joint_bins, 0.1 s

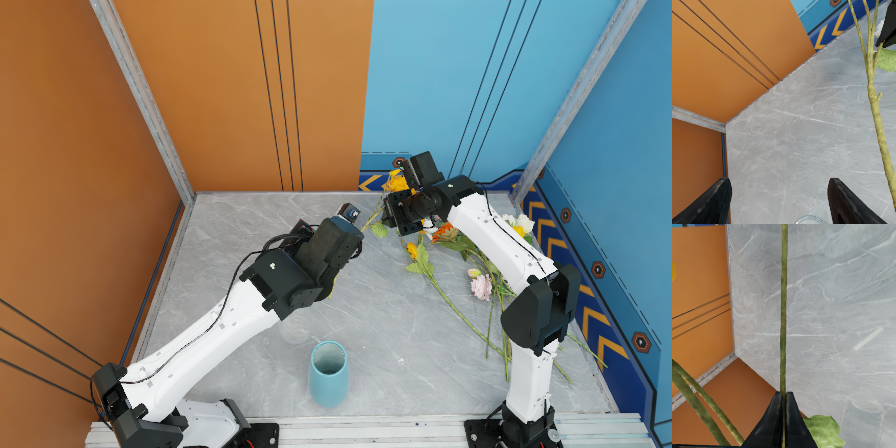R joints 26 115 117 -57 -11 95, 442 -49 218, 41 40 -82, -79 -29 -54, 3. L joints -50 77 85 -53 -41 6, 302 123 324, 85 3 -53, -31 -79 -54, 68. Camera -124 96 880, 64 -2 -77, -2 -100 1

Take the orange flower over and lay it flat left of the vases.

128 128 129 127 129 128 0 124 132 132 123 126 126 151
